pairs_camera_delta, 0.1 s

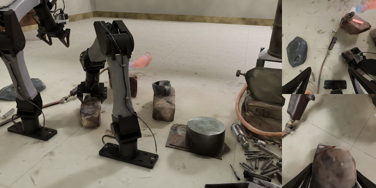R -226 31 1209, -15 68 71, 99 4 17, 83. L -372 -229 1183, 17 65 74, 92 16 -35, 92. Camera 549, 0 -92 -39

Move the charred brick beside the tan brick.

R: position x=+0 y=-21 z=-2 rotation rx=+2.4 ry=+0.7 rz=+1.3 grip=-41 | L: position x=+0 y=+0 z=+0
